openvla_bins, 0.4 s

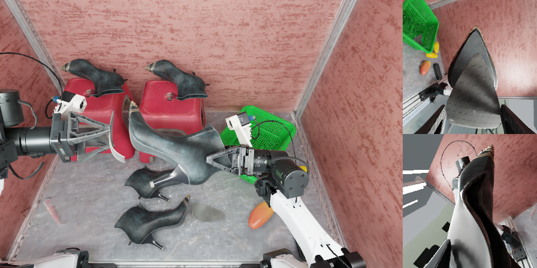R 17 56 545, -97 -7 -23, -23 1 97, 47. L -205 6 503, 95 -6 31, 24 -49 -84, 65. Camera 891, 1 -63 -78

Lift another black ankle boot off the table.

128 128 128 128 128 128 8 130 121 132 132 129 127 163
